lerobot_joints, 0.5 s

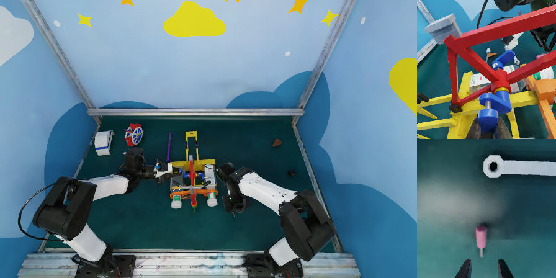R joints 35 88 53 -58 -1 23, 193 -177 38, -7 -3 -100, 18 -98 1, 25. L joints -16 97 42 26 61 47, 322 59 126, 16 -95 -26, -94 -7 -33, 15. Camera -99 -61 871, 63 -1 -78, -1 -100 0
{"right_j1.pos": 34.7, "right_j2.pos": 87.9, "right_j3.pos": 52.7, "right_j4.pos": -57.8, "right_j5.pos": -0.8, "right_j6.pos": 23.0, "right_grip.pos": 28, "left_j1.pos": -16.5, "left_j2.pos": 97.5, "left_j3.pos": 41.9, "left_j4.pos": 25.6, "left_j5.pos": 60.7, "left_j6.pos": 46.8, "left_grip.pos": 17}

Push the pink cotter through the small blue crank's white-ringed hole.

{"right_j1.pos": 31.1, "right_j2.pos": 98.6, "right_j3.pos": 68.8, "right_j4.pos": -71.7, "right_j5.pos": -4.2, "right_j6.pos": 18.9, "right_grip.pos": 29, "left_j1.pos": -16.5, "left_j2.pos": 97.5, "left_j3.pos": 41.9, "left_j4.pos": 25.6, "left_j5.pos": 60.7, "left_j6.pos": 46.8, "left_grip.pos": 0}
